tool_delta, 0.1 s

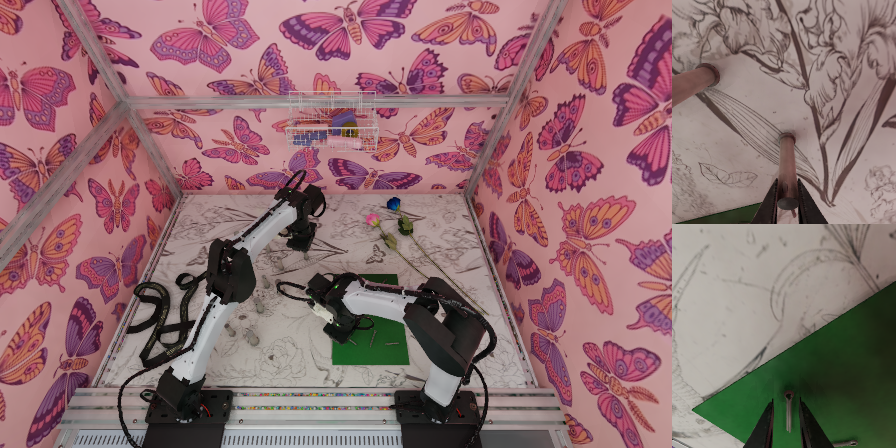R 16 856 302, 0 100 0, 60 0 80, 18. L -106 820 565, 3 100 6, 30 -6 95, 13. Camera 882, 0 78 63, 100 1 0

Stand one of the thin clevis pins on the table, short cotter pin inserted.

R500500500500500500501 L502491497504501500487
